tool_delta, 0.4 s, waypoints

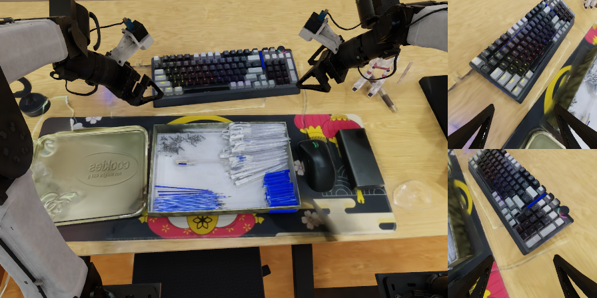R 214 502 479, -61 76 22, 46 11 88, 95. L -170 499 428, 55 77 33, 68 -19 -70, 95. Camera 575, 2 88 47, 100 -2 0

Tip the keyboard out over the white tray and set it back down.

R456501548503495505500 L461497545498496495500
